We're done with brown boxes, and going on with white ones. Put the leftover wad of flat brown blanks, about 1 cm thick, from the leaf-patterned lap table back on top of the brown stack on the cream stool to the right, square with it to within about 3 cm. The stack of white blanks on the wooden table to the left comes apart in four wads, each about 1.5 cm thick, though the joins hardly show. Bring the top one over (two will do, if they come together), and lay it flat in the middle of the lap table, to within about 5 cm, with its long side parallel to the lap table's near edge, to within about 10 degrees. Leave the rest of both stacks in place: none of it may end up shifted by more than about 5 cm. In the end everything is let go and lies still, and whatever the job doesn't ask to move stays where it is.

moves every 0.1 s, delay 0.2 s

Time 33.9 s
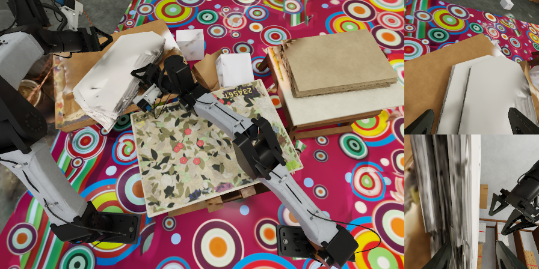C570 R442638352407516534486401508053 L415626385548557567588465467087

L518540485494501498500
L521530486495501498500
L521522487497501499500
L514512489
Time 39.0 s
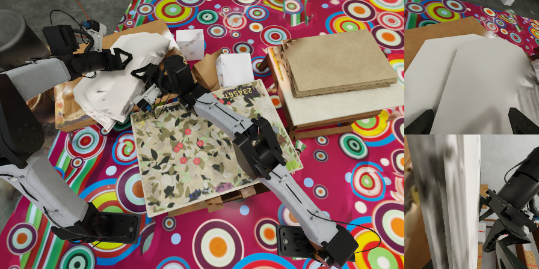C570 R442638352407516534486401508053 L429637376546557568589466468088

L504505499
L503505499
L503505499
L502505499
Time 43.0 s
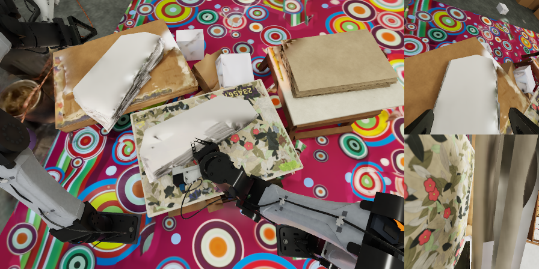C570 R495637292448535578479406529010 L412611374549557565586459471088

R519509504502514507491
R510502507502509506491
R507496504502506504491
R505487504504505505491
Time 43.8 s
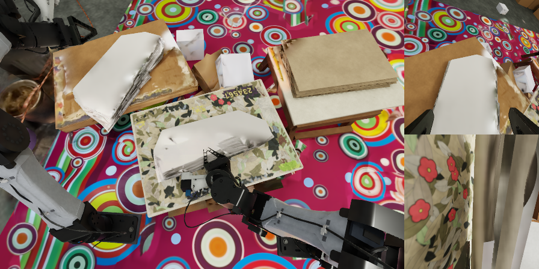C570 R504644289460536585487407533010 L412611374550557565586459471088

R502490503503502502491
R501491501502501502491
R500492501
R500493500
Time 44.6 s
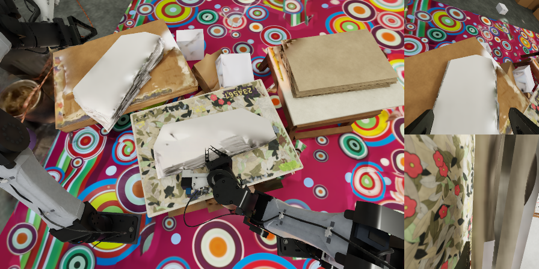C570 R505641290462531587491405530010 L412611374550557565586458471088

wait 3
R500505502
R500510504500498501492
R500515506500497501514
R501524506498497498500
R504529504494497493510
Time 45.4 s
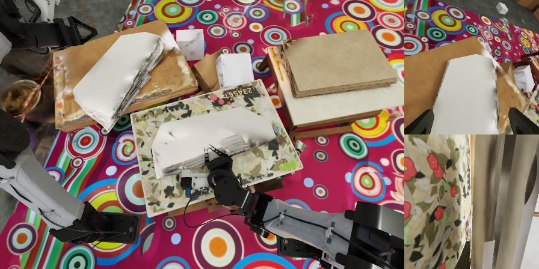C570 R504639291460528588494404528011 L412612374550557565586458471088

R503525502493498492500
R501518502490498491517
R499512504488498491517
R496503507487499493527
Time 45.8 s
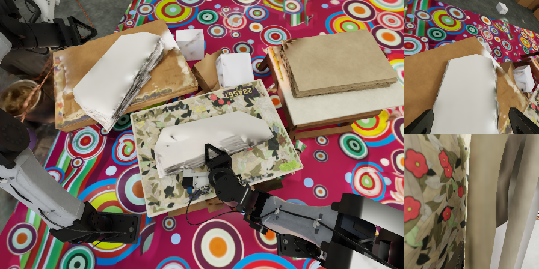C570 R504644291460532586490405530023 L412612374550557565586458471088

R495500507485499495519
R496504505482500494523
R497504504479501494515
R497504502477501494519
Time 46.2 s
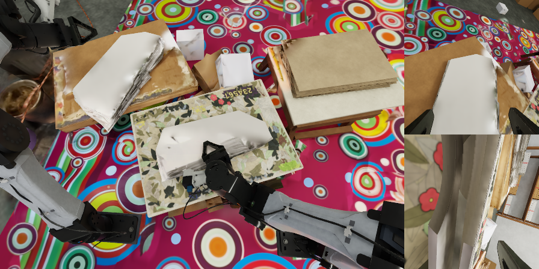C570 R505647290464550579474413543058 L412612374550557565586458471088

R497503499476502495513
R498503493477502496511
R499505487477501497506
R502506481481501499500
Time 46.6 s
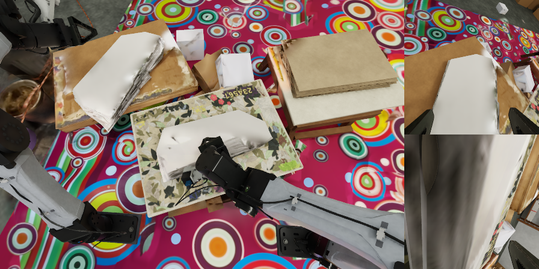C570 R508649289475574563463433564085 L412612374550557565586458471088

R504505477485502500500
R509497476489502501500
R513490476492502502500
R523476476493501502500
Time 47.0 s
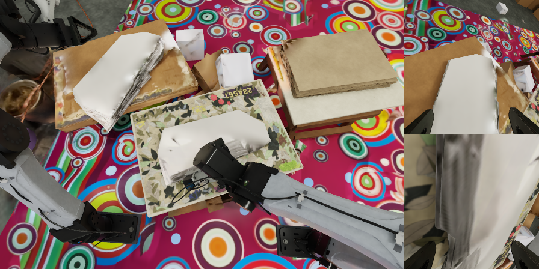C570 R511649283480584550460446574089 L412612374550557565586458471088

R535472475492500499500
R541469476492500498500
R540468480493500498500
R530475486494500499500
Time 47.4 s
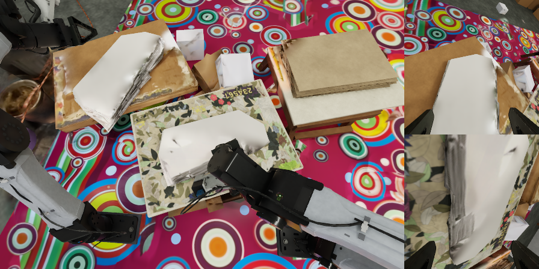C570 R519635277479584550463445575089 L412612374550557565586458471088

R519480491495499500500
R508494493494499499500
R502505495493499498500
R499510496493499498500
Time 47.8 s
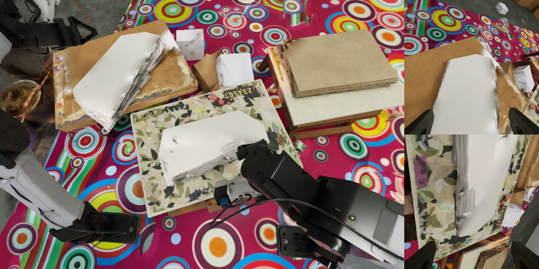C570 R530623273479583551464445575089 L412612374550557565586458471088

R499511496492499498500
R499511496492499498500
R499511496493499498500
R497510496494499498500
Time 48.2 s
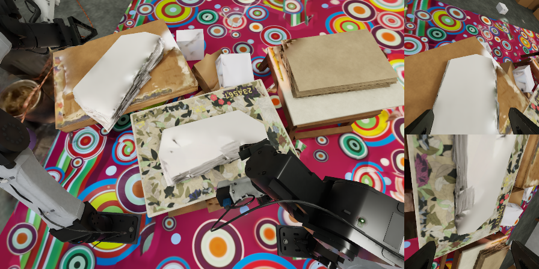C570 R531622273478583551464445575089 L412612374550557565586458471088

R498509497496499498500
R499505499
hold
hold
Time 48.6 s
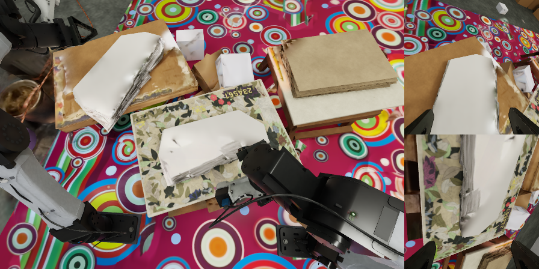C570 R530624272479586546462449577089 L412612374550557565586458471088

hold
hold
hold
hold
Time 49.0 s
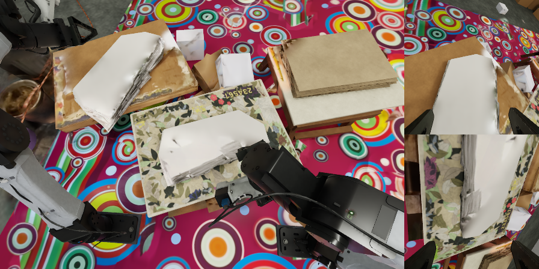C570 R530625272479587545462450578089 L412612374550557565586458471088

hold
hold
hold
hold
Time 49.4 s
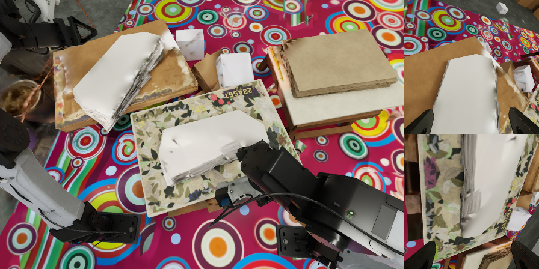C570 R530625272479587545462450578089 L412612374550557565586458471088

hold
hold
hold
hold
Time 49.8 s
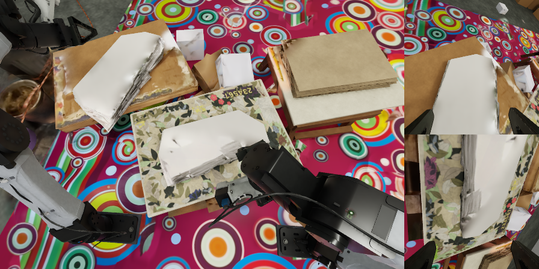C570 R530625272479587545462450578089 L412612374550557565586458471088

done
